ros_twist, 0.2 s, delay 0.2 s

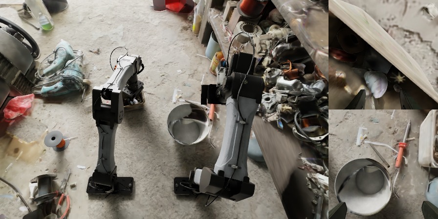R 278 -235 304, 47 2 -88, 0 -100 -2, 92. L 435 117 59, -7 3 -100, 84 -54 -7, 44. Camera -93 -34 858, 49 -1 -87, 1 -100 2

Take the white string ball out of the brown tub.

right_twist: {linear: {x: 0.000, y: 0.000, z: 0.000}, angular: {x: 0.00, y: 0.00, z: 0.00}}
right_gripper: {position: 0.092}
left_twist: {linear: {x: 0.002, y: -0.002, z: 0.004}, angular: {x: 0.03, y: -0.02, z: 0.02}}
left_gripper: {position: 0.044}
